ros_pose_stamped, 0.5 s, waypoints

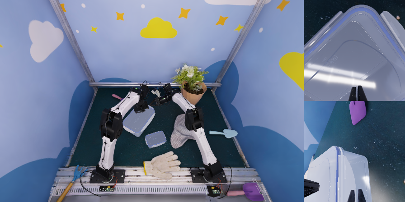R 493 44 80, -7 87 -49, 52 -39 -76, 0. L 408 113 101, 14 -6 -99, 28 -96 9, 0. Camera -124 52 876, 64 -1 -77, 0 -100 1
right_pose: {position: {x: 0.4932, y: 0.0440, z: 0.0802}, orientation: {x: -0.827, y: -0.252, z: -0.106, w: 0.492}}
right_gripper: {position: 0.0000}
left_pose: {position: {x: 0.4083, y: 0.1126, z: 0.1011}, orientation: {x: 0.987, y: 0.144, z: 0.064, w: 0.037}}
left_gripper: {position: 0.0000}

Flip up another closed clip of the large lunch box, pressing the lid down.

right_pose: {position: {x: 0.4905, y: 0.0471, z: 0.0968}, orientation: {x: -0.814, y: -0.262, z: -0.108, w: 0.507}}
left_pose: {position: {x: 0.3958, y: 0.1172, z: 0.0743}, orientation: {x: 0.990, y: 0.142, z: 0.023, w: 0.015}}
